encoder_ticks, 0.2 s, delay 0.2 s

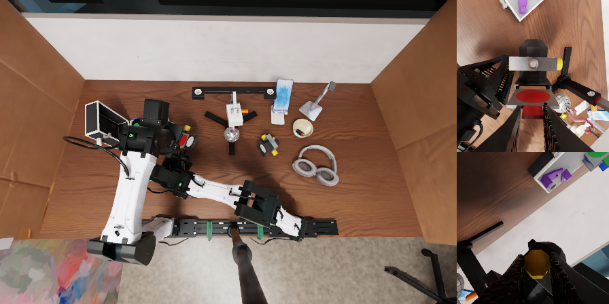R joints 71 129 98 -15 53 -102, 309 228 137, 89 13 -44, 15 82 55, 22. L joints -8 79 86 -73 3 -72, 300 207 264, 40 -8 -91, 82 -42 39, 19. Camera 26 39 902, 33 -2 -94, 0 -100 2
2861,3518,3166,1872,2650,882,22,1956,2949,3031,1215,2078,1234,19

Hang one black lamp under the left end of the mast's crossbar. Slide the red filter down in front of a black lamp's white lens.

2861,3518,3166,1872,2650,882,0,1952,2949,3010,1235,2077,1230,0
